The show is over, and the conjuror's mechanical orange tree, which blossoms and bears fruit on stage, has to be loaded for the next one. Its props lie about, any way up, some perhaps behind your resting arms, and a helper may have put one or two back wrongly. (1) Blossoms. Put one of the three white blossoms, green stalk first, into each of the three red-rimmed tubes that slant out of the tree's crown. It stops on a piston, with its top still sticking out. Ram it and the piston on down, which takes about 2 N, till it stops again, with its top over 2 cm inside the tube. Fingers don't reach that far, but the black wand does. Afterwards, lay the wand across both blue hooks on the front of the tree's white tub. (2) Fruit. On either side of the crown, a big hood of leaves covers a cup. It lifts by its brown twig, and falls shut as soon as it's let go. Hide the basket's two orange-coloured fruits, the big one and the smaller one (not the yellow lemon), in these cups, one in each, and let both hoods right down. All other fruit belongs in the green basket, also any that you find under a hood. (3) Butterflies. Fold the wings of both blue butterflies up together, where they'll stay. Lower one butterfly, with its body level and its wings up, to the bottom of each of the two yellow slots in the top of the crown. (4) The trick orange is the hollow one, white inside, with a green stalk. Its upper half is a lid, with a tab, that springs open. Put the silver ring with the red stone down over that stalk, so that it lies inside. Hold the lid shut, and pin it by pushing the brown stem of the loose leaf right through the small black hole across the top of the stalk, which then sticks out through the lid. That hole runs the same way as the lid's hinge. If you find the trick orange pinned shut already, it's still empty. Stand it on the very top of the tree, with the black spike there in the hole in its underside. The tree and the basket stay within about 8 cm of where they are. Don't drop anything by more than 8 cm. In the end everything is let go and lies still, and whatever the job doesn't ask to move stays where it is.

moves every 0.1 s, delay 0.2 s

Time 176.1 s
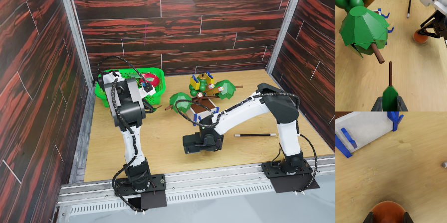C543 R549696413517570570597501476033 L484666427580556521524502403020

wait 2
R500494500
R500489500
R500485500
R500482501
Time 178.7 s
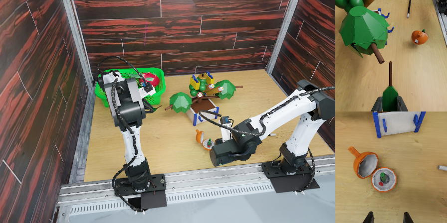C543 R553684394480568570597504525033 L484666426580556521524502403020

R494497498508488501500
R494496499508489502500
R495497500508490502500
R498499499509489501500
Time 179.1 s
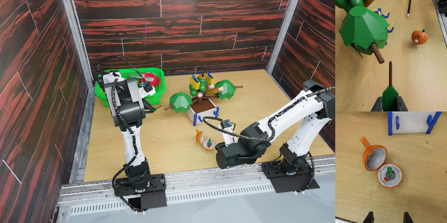C543 R554685392469567568592504538033 L484666426580556521524502403020

R497498498509488502500
R496497499508490502500
R494495501507493502500
R493493503507497502500
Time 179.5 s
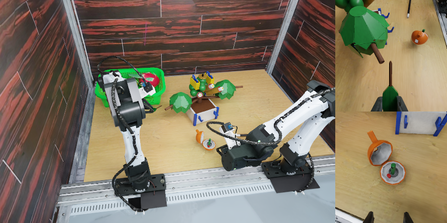C543 R555687390462565566587502549033 L484666426580556521524502403020

R494494504506499501500
R496495505506499501500
R496495505506500501500
R497495505506500501500
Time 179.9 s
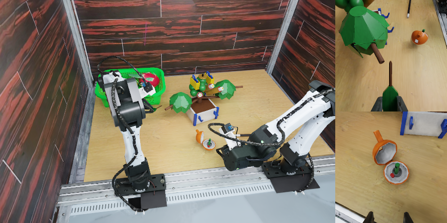C543 R555687390460564565586503551033 L484666426580556521524502403020

R497495505506500501500
R497495505506500501500
R497495505506500501500
R497495505506500501500
R497495505506500501500
R498497504505500501500
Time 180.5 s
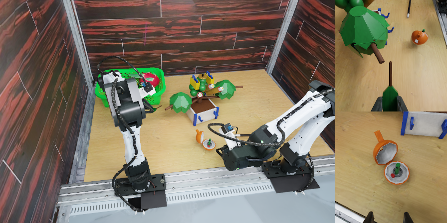C543 R554686390459564565586502551033 L484666426580556521524502403020

R499499503504500500500
R500500502
R500502501
R500502501
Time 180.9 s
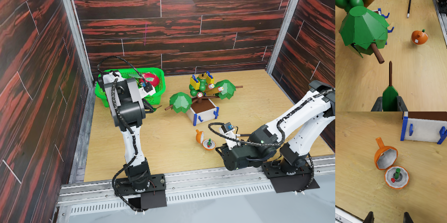C543 R554685391458561568586502551033 L484666426580556521524502403020

R500503501
R500503501
R501503501
R501503501
R501503501
R501503501
R488498505498507499500
R475494510496513498500
R472492510496514499500
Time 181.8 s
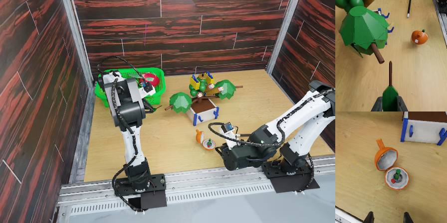C543 R553685391459560568586501551033 L484666426580556521524502403020

R470490512494517500500
R473491513493518499500
R478494511493516498500
R479496514491518498500
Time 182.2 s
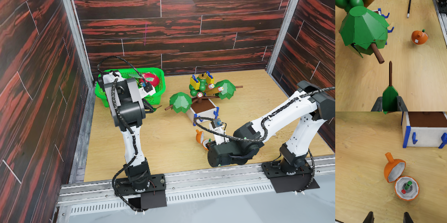C543 R541681394469561572593503538033 L484666426580556521524502403020

R480498516491521496500
R486500512492517497500
R489504516492519496500
R495506519491521495500
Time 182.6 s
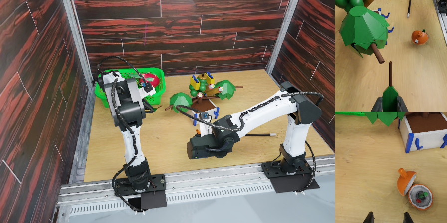C543 R528677398480564574598507521033 L484666426580556521524502403020

R487507524491524496500
R490511530491527496500
R497513530492527495500
R500513528492526495500
